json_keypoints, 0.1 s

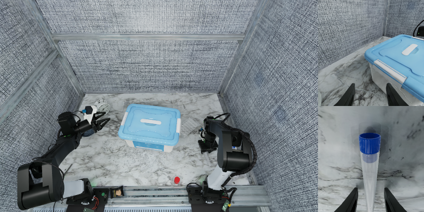R 226 -341 15, -16 -4 -99, 15 -99 2, 39. L 349 236 220, 63 -76 -14, -77 -63 -3, 49. Camera -131 -53 877, 64 -1 -77, -1 -100 0
{"right": {"points": [245.0, -335.8, 133.4, 221.3, -311.2, 14.6, 230.3, -370.0, 15.5]}, "left": {"points": [273.1, 327.5, 237.1, 322.0, 214.0, 219.0, 375.6, 258.0, 221.0]}}

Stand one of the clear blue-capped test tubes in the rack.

{"right": {"points": [245.7, -336.6, 132.8, 222.9, -313.4, 14.1, 231.1, -367.4, 14.5]}, "left": {"points": [273.3, 327.6, 237.3, 322.1, 214.0, 219.2, 375.9, 258.1, 221.1]}}
